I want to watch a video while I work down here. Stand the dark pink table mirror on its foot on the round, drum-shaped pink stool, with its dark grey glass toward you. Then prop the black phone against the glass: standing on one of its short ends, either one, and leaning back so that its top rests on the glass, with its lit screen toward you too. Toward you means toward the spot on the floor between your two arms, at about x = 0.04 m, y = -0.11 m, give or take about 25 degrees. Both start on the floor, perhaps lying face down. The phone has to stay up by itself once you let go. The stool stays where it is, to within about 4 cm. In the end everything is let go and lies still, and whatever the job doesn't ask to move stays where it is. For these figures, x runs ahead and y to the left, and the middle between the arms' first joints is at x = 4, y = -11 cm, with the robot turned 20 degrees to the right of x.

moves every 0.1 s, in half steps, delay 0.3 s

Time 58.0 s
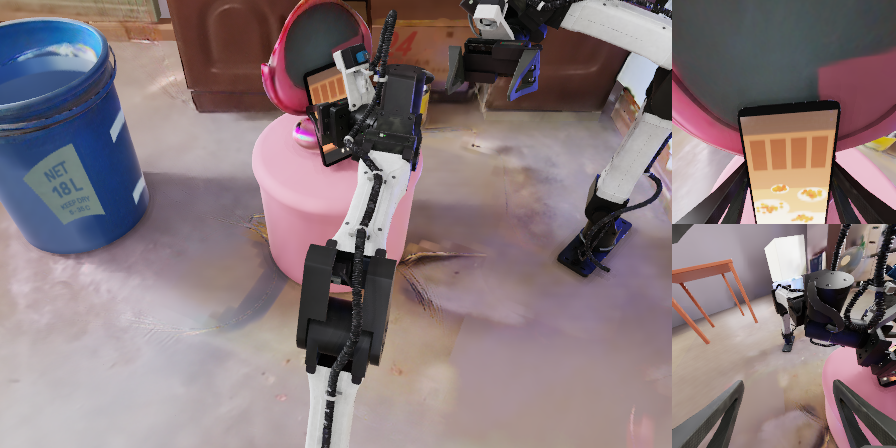C547 R554617425452512413416522550093 L497631441443521580582507557093

L507522509
L521516489
L532512473
L526508472
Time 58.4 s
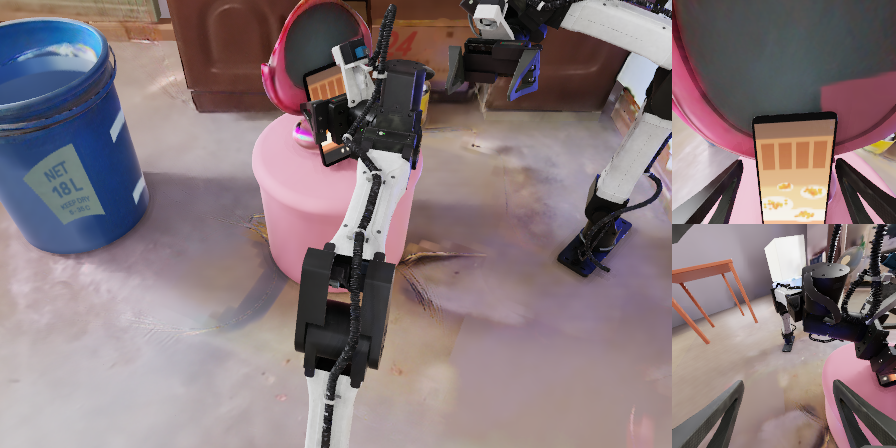C547 R554617425452512413416522550093 L497629440443520580582506557093

L531488463
L524478458
L519480455502494500500
L518486459502494498500
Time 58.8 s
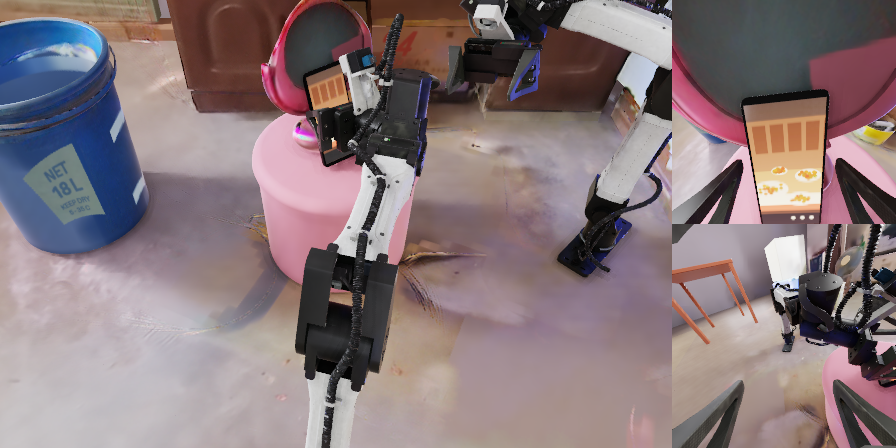C547 R554617425452512413416522550093 L501632438445522581583509554093

L515492465500494498500
L512500470500494498500
L510502472498494500500
L512500472
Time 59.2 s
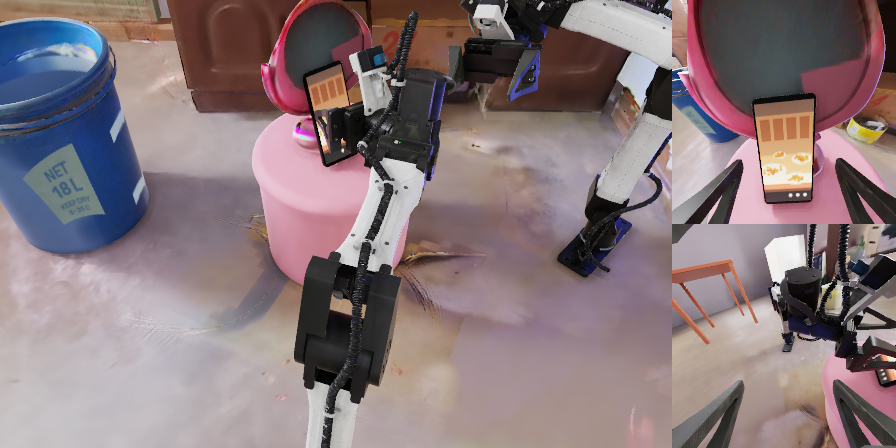C547 R554617425452512413416522550093 L504628434445520581583508555093

L512496472
L510496474
L505496479
L502498484
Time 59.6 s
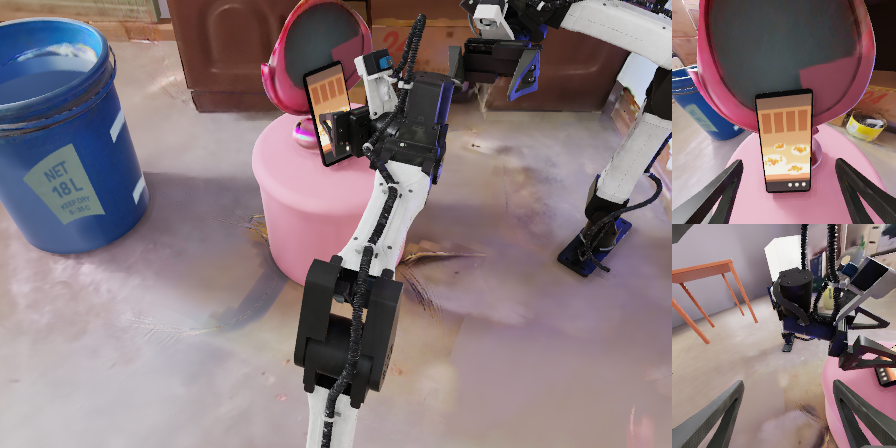C547 R554617425452512413416522550093 L506628431445521581583509555093

L502500486
L502500486
L502500486
L502500488
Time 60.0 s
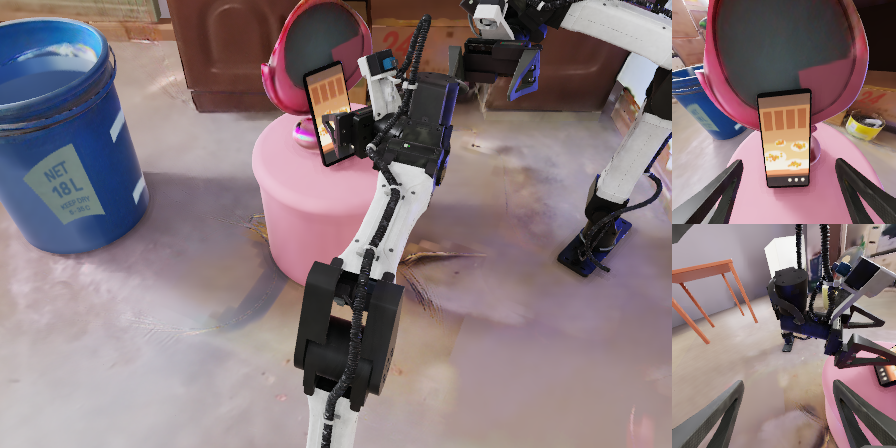C547 R554617425452512413416522550093 L506628430444521580583509555093

L501500492
hold
hold
hold
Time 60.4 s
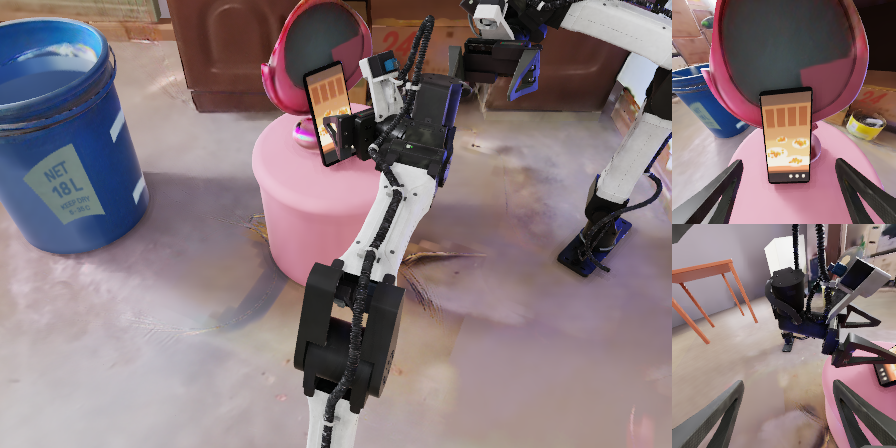C547 R554617425452512413416522550093 L506627429443521580582508556093

hold
hold
hold
hold
